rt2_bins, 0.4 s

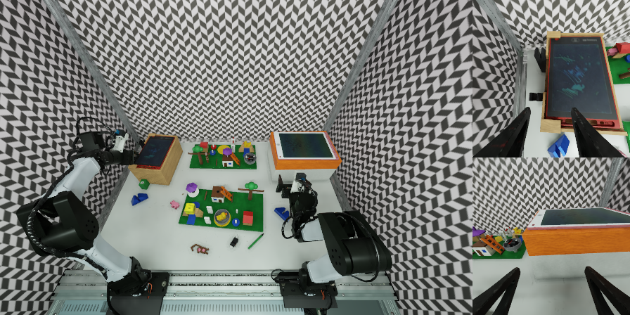R 377 -292 141, 100 -2 -9, -2 -100 -2, 92. L 474 442 190, 70 -2 -71, -8 -100 -5, 57. Camera -47 -54 795, 64 1 -77, 0 -100 -1

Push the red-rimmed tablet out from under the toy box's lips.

0 128 128 128 128 128 128 0 163 149 126 127 132 125 97
